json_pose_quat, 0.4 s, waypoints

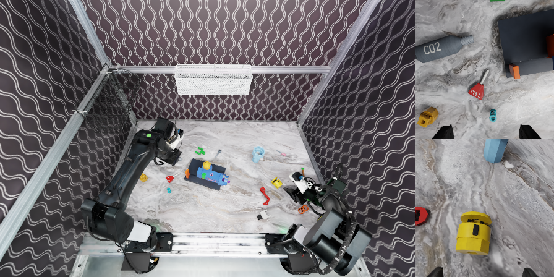R 240 -352 82, 67 42 -62, 63 -76 16, 60. L 307 215 227, 33 -8 -94, -44 -89 -8, 54. Camera -104 45 890, 62 1 -79, 1 -100 0
{"right": {"position": [0.240, -0.352, 0.082], "rotation": [0.076, -0.834, -0.338, -0.429], "gripper": 0.060}, "left": {"position": [0.307, 0.215, 0.227], "rotation": [0.001, -0.958, 0.231, -0.172], "gripper": 0.054}}

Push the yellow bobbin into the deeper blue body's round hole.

{"right": {"position": [0.227, -0.347, 0.060], "rotation": [0.129, -0.858, -0.292, -0.401], "gripper": 0.062}, "left": {"position": [0.309, 0.215, 0.227], "rotation": [-0.001, -0.957, 0.235, -0.172]}}
